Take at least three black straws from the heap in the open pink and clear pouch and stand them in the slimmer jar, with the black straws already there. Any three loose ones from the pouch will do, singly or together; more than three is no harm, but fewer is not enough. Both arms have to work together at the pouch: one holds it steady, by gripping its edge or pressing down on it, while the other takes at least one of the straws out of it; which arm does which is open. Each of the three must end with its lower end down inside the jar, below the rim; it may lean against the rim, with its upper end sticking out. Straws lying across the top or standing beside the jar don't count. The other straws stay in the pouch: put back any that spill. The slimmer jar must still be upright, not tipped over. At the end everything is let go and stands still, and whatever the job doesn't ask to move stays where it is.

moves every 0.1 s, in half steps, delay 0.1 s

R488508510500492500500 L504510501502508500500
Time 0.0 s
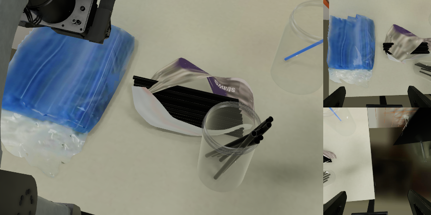C554 R600610325517589543594499465092 L468610368515588545595500468092

R475518521500484502500 L511520502502516498500
R458530536498472502489 L519530503505530495489
R446536549498464502489 L527530501509540492489
R451532544500466502494 L526522497509538492495
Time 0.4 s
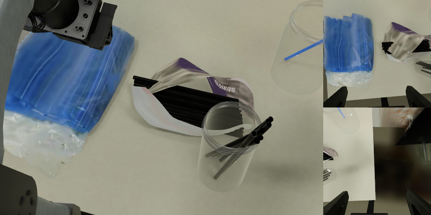C554 R598612328514589542595499469087 L468615369517589543593499464087

R450536546499464504492 L529522494508540490493
R446538551501460504492 L532526498510544490493
R450534546501464504500 L528522497510540490500
R448538546499462504492 L530522496510542490492
